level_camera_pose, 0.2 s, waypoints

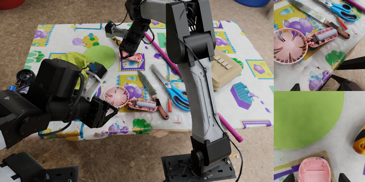R -20 531 576, -33 94 10, 29 0 96, 59. L -59 441 246, 59 70 41, 75 -28 -60, 55. Camera 556, 5 82 57, 100 -6 0
R495633394467594510529500596059 L485610312559570541575472440055

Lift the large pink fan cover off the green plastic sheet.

R495634394468594511530499596060 L485610311559570541575472440056
